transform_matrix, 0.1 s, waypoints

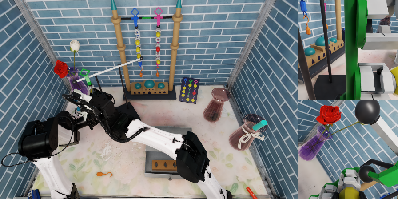R 379 218 352, 86 51 -7, 41 -58 70, 21. L 417 240 144, 49 -87 -1, -87 -49 1, 20. Camera -89 -39 847, 65 3 -76, 1 -100 -3
right matrix: -0.317 0.406 0.857 0.379 0.633 -0.582 0.510 0.218 0.706 0.704 -0.073 0.352; gripper: 0.021
left matrix: 0.012 -0.871 0.490 0.417 -0.001 -0.490 -0.871 0.240 1.000 0.010 -0.007 0.144; gripper: 0.020

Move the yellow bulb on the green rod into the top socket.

right matrix: -0.264 0.336 0.904 0.388 0.696 -0.583 0.420 0.221 0.668 0.740 -0.080 0.349; gripper: 0.012
left matrix: -0.002 -0.874 0.485 0.417 -0.007 -0.485 -0.874 0.240 1.000 -0.006 -0.005 0.145; gripper: 0.009
